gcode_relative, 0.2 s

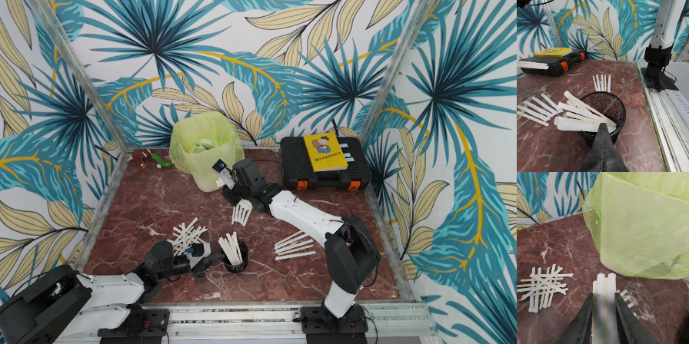R 379 38 197, 54 61 -57, 79 -60 11, 27. L 165 45 106, 25 -94 -21, -97 -25 -3, 0. Camera -95 -62 877, 62 -2 -79, -2 -100 1

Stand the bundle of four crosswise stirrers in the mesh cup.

T1 G91 G1 X-19.9 Y4.8 Z17.7 A4.8 B-4.4 C-5.0 S16.2
T2 G91 G1 X0.4 Y0.2 Z-0.2
